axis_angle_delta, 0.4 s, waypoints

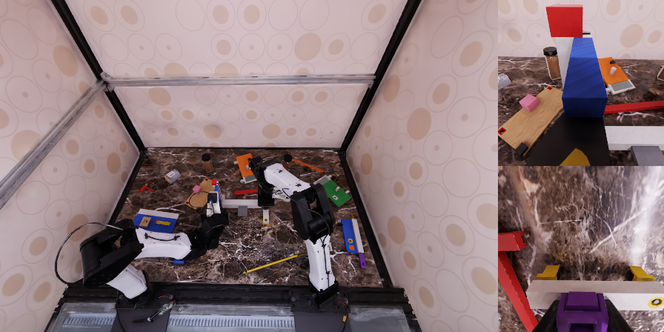R 354 -125 64, 1 -2 -100, -100 1 -1, 38. L 314 69 132, 97 -1 -26, 0 -100 1, 10. Camera -121 -72 885, 64 2 -77, 2 -100 -1

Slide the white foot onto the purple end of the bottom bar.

right position: -0.3 0.4 0.0; rotation: 0.72 0.69 -0.01 0.7; gripper: 4.9
left position: 0.0 0.0 0.0; rotation: 0.88 0.05 -0.48 0.6; gripper: 0.0
